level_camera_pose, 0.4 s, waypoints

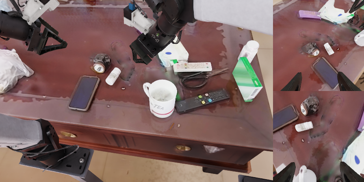R -11 404 430, -42 85 31, 65 3 76, 79. L -254 336 435, 57 71 41, 59 -1 -81, 63. Camera 554, -7 81 58, 100 9 0
R497601358458585531565503576079 L436584359557571541559499419063

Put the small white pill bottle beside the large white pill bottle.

R476622359449582526547500588092 L436584359557571541559499419064
